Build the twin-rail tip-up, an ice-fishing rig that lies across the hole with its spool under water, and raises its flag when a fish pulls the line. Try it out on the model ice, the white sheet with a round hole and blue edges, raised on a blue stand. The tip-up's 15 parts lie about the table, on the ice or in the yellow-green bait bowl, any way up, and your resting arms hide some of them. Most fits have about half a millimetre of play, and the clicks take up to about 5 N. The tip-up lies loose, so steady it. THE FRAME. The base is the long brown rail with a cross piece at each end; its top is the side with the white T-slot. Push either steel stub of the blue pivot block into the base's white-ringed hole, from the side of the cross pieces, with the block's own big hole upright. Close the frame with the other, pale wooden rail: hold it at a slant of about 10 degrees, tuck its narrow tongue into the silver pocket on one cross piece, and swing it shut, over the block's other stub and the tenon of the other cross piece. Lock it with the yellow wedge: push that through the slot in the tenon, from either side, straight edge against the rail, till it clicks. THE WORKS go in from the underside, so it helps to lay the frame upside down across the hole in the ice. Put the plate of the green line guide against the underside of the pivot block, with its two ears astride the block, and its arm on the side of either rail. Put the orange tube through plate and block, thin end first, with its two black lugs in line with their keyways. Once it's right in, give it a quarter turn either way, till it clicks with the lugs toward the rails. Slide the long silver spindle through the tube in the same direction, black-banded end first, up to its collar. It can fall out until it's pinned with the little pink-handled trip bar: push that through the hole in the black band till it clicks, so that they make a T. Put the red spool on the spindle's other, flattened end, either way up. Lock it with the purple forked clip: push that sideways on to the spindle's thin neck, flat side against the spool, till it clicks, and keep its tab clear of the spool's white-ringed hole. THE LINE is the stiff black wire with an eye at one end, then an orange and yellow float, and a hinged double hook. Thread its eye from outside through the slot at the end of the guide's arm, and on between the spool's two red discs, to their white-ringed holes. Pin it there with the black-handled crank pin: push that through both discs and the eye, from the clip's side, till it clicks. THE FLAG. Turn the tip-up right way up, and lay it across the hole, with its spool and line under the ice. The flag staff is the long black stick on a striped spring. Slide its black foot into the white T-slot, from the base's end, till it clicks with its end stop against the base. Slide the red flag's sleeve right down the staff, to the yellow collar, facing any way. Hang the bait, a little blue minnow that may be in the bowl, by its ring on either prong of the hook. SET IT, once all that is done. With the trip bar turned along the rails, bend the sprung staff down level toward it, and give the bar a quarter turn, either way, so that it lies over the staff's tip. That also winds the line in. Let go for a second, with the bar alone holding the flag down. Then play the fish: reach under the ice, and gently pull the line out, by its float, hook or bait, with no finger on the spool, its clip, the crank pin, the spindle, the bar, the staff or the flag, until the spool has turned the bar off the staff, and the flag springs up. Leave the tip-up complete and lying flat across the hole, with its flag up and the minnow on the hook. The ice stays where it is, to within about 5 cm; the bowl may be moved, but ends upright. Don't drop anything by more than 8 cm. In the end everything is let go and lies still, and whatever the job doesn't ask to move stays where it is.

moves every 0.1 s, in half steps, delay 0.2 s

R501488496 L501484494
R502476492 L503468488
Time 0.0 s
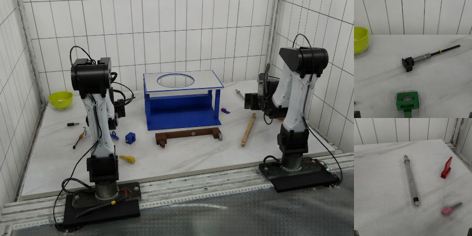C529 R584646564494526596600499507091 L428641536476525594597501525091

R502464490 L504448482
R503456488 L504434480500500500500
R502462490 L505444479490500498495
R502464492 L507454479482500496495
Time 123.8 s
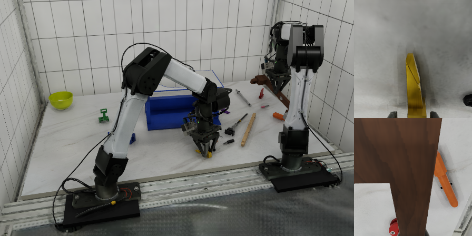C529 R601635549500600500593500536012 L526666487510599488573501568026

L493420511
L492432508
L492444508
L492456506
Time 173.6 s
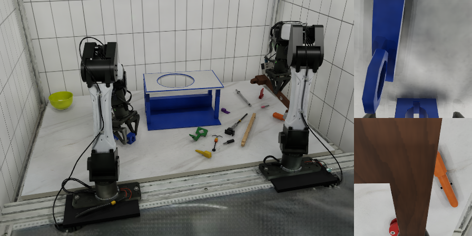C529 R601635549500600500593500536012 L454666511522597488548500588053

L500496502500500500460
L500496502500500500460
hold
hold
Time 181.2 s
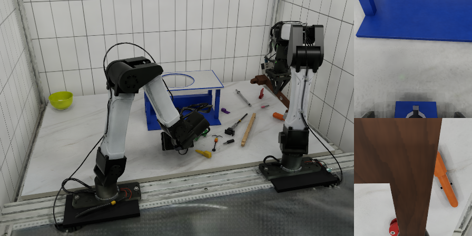C529 R601635549500600500593500536012 L496665511482552583598500521066

L496496501
L496496501
L499486487
L504478474
L505478477
L503472476
L501466478503494495500
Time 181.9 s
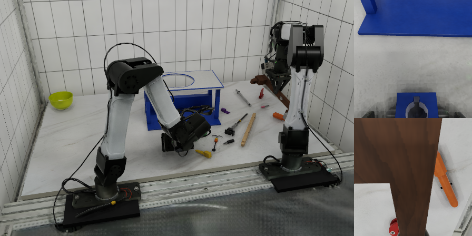C529 R601635549500600500593500536012 L497665508482552584598503519066

L503464478505494495500
L505468487505496495500
L506468491506496493500
L504468493506496493500
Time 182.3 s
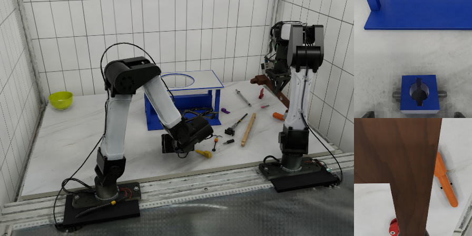C529 R601635549500600500593500536012 L497664504481552583598504520066

L508466492506496493500
L510466490506496493500
L510466490504496493500
L508468492504496493500
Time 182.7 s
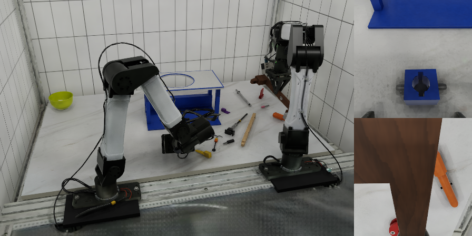C529 R601635549500600500593500536012 L497662502481552583598505520066

L505470497506496493500
L504474501506496493500
L503474503506496493500
L505476505506496493500
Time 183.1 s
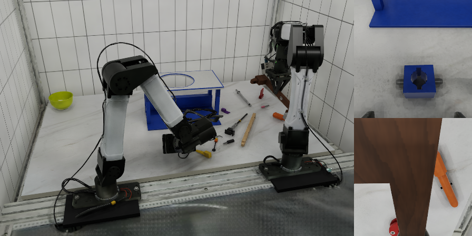C529 R601635549500600500593500536012 L498661500481552583598504520066

L507474506506496493500
L509474506506498491500
L509474506506498491500
L507476506506498493500
